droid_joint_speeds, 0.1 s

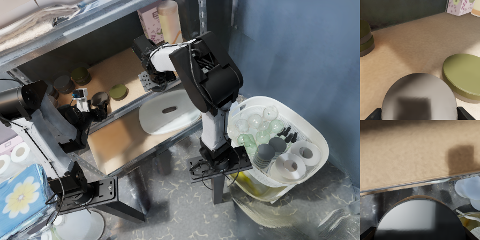R joints 25 90 57 -28 7 12, 349 -89 436, 49 11 -87, 19 -98 -1, 78. L joints 3 118 17 83 20 6, 381 191 372, 91 -30 -29, -31 -95 1, 76. Camera -242 -147 1046, 54 1 -84, -19 -97 -14

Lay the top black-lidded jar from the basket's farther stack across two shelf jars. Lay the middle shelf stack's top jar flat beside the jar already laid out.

[0.31, 0.50, 0.76, -0.24, -0.17, -0.31, 0.62, -0.01, 0.02, -0.02, 0.04, -0.03, -0.01, 0.62]
